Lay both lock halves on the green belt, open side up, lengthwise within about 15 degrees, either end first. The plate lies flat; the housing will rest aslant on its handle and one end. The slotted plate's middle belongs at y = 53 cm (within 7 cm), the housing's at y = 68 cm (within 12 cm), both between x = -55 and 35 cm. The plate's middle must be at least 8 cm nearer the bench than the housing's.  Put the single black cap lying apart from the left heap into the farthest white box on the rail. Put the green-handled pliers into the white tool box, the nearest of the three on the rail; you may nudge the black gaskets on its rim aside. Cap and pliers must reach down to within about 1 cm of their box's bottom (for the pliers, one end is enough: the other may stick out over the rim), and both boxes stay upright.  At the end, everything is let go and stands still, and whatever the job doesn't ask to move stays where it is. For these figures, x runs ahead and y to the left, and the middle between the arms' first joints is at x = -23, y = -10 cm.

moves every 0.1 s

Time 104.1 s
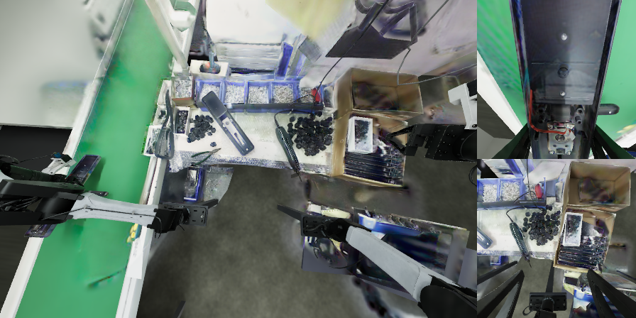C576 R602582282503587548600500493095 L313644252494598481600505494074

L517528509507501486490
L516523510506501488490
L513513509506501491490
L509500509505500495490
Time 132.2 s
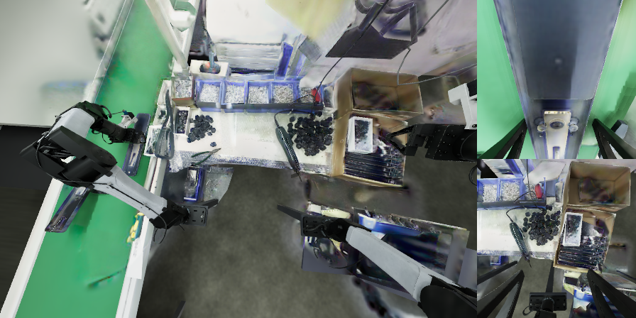C576 R602582282503587548600500493095 L361661311502600499600498492094

L498501501
hold
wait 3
L501488500
L501475500
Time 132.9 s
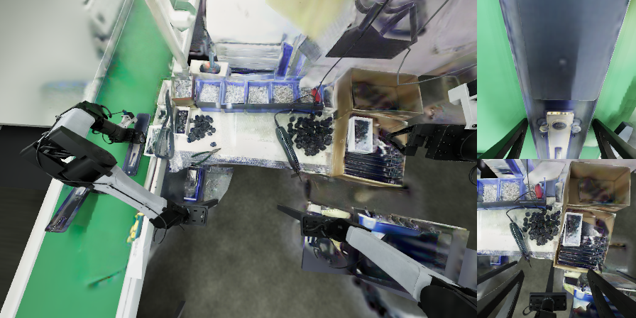C576 R602582282503587548600500493095 L360661311501600499600499492094

L503453500
L505432501
L522427501502497500500
L541430496502494500500
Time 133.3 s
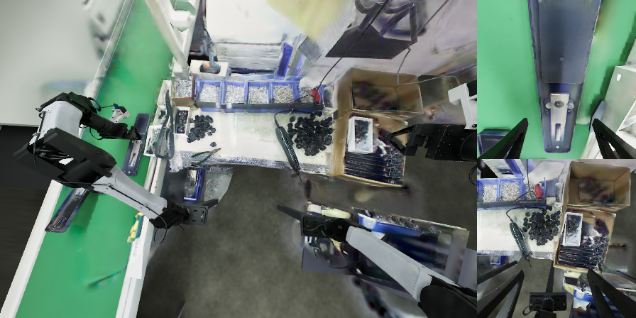C576 R602582282503587548600500493095 L361648312501600500600499494094

L554446493502493500500
L558464495502493499500
L553479496502492499500
L532487499502493499500
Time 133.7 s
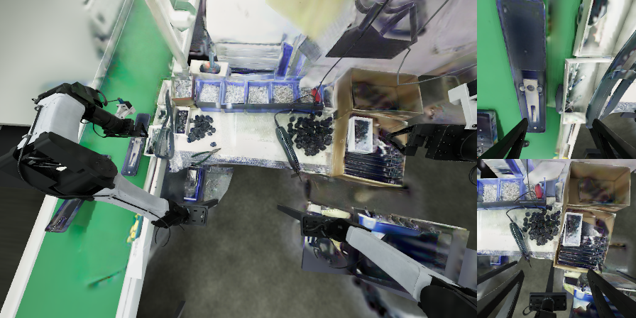C576 R602582282503587548600500493095 L379639309501600498600499498094

L530488502504492501500
L533486504506492502500
L542485501506492502500
L531482506506494502500
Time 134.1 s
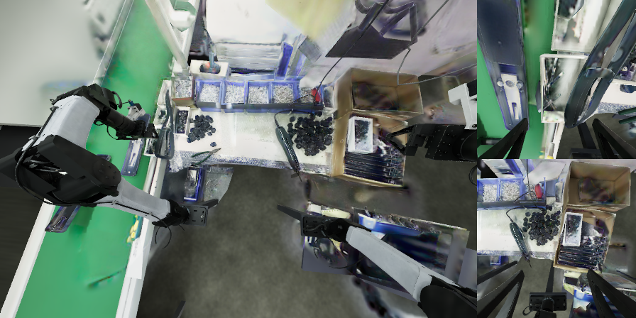C576 R602582282503587548600500493095 L390639308501600498600499503094

L530484507507493502500
L532488505506492502500
L540490501505491501500
L531487504506493501500
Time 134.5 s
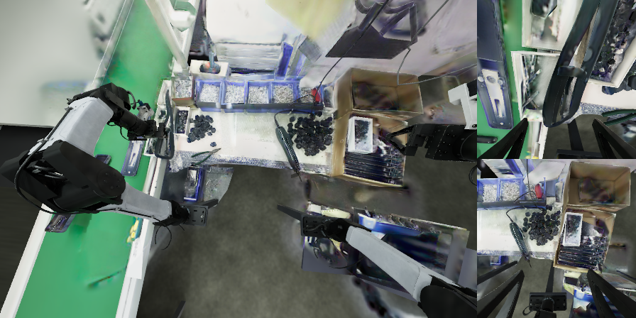C576 R602582282503587548600500493095 L402639308501600499600499508094

L530487505507493502500
L532490504506491502500
L539492502506491501500
L531490504505493501500
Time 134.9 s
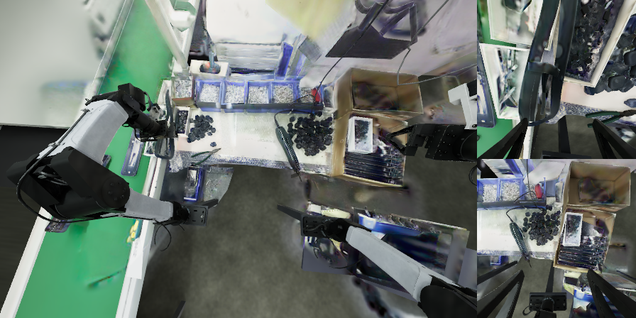C576 R602582282503587548600500493095 L413640307500600501599500513094

L530491504506492501500
L532492504506491501500
L539495502506491501500
L531492504506493501500
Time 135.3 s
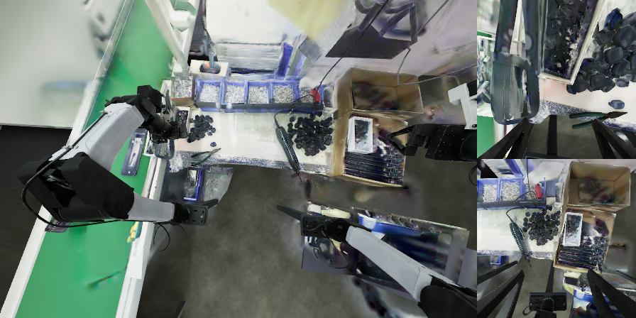C576 R602582282503587548600500493095 L425641307500600502598500518094

L529493504506492501500
L530495504506491502500
L537497502506490502500
L529495503505493501500
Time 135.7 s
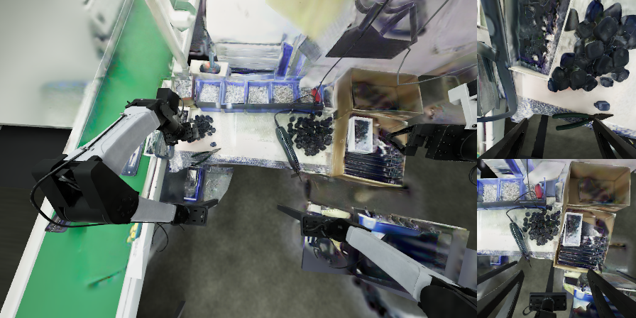C576 R602582282503587548600500493095 L436644306498600503597501523094

L528494504506492501500
L530495505506491501500
L535498503506491501500
L530497502505493501500
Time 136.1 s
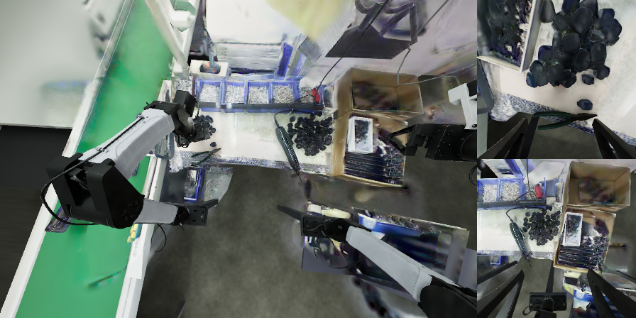C576 R602582282503587548600500493095 L447645306498600506596500528094

L523498503504492501500
L518498503504492501500
L517500503503493502500
L517501503502495502500
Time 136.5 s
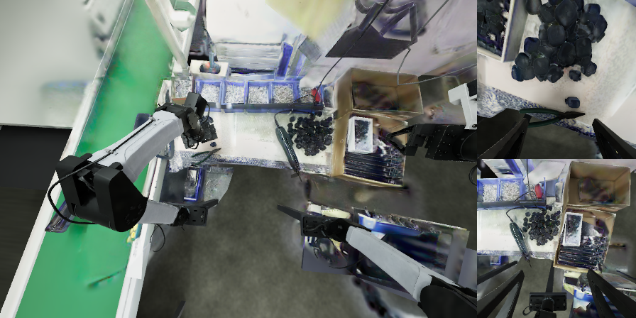C576 R602582282503587548600500493095 L453645305497600508594500533094

L514502502502495502500
L510500503502496501500
L508498504502496501500
L508499504502497501500
